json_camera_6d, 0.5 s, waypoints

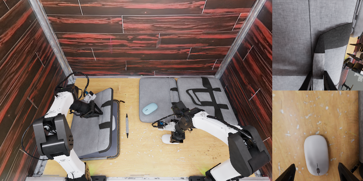R 202 250 873, -26 59 76, 15 -76 64, 76. L -206 130 866, 65 40 65, 75 -45 -48, 18. Camera 905, -1 -63 -78
{"right": {"position": [0.202, 0.250, 0.873], "rotation": [-0.955, -0.276, -0.105, 0.148, -0.755, 0.638], "gripper": 0.076}, "left": {"position": [-0.206, 0.130, 0.866], "rotation": [-0.098, -0.801, 0.590, 0.753, -0.447, -0.482], "gripper": 0.018}}

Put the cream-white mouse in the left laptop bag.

{"right": {"position": [0.212, 0.254, 0.866], "rotation": [-0.968, -0.207, -0.142, 0.071, -0.769, 0.635], "gripper": 0.077}, "left": {"position": [-0.206, 0.130, 0.866], "rotation": [-0.098, -0.801, 0.591, 0.753, -0.447, -0.482], "gripper": 0.000}}
